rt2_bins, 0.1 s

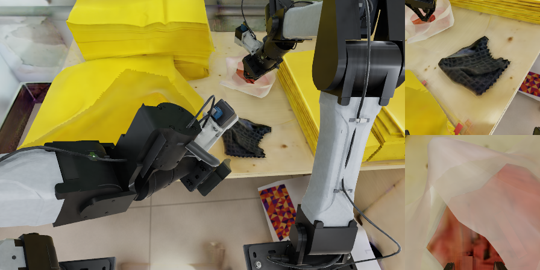R 516 -234 55, 46 14 -88, 51 -85 13, 30. L 188 -62 157, 60 -61 -52, -78 -58 -23, 91. Camera -83 -5 545, 60 -10 -79, -10 -99 5

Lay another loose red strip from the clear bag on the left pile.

0 127 128 121 128 131 128 171 128 128 128 128 128 128 0
